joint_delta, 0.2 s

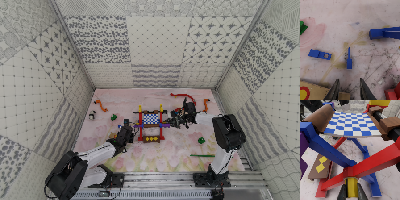R joints 15 106 58 -11 -66 -60, 323 -57 98, -4 94 -35, 100 6 5, 18. L joints -32 70 22 -1 -20 -19, 274 203 49, 70 -5 -71, -8 -100 -1, 33. Camera -118 57 881, 64 -1 -77, 0 -100 0

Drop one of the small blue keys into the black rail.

R500500500500500500482 L509524503525507503501
